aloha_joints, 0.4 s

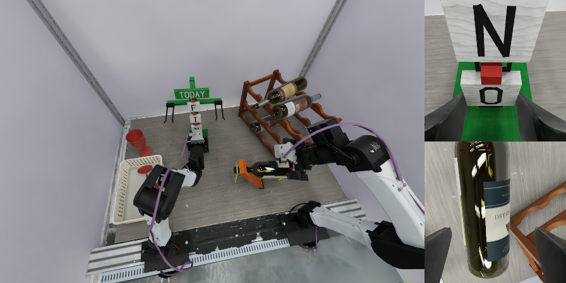R joints 20 61 80 -80 -19 -59, 186 -210 263, 32 47 -82, 95 -18 26, 87. L joints -32 111 45 60 -27 -2, 456 109 108, 99 -9 -10, -9 -100 0, 50. Camera -27 107 824, 53 -8 -84, -17 -99 -1
[-0.565, 1.930, 0.785, 1.043, -0.463, -0.042, 0.56, 0.348, 1.061, 1.397, -1.394, -0.332, -1.023, 0.99]

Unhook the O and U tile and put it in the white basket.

[-0.567, 1.920, 0.782, 1.037, -0.465, -0.042, 0.48, 0.348, 1.061, 1.397, -1.394, -0.332, -1.023, 1.00]
